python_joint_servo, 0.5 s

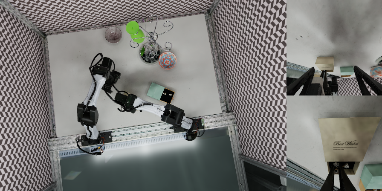R joints 61 117 90 -63 0 9, 181 30 45, -2 -2 -100, 79 -61 0, 10. L joints -21 116 96 -74 17 -74, 325 128 87, -19 -25 -95, 81 -59 -1, 94. Camera 82 -18 1495, 10 -1 -99, -14 -99 0
right.servo_j([1.073, 2.049, 1.564, -1.101, 0.007, 0.158])
right.gripper.move(0.010)
left.servo_j([-0.371, 2.017, 1.669, -1.296, 0.297, -1.296])
left.gripper.move(0.094)

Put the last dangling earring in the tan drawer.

right.servo_j([1.021, 1.881, 1.502, -1.200, 0.006, 0.088])
right.gripper.move(0.006)
left.gripper.move(0.095)
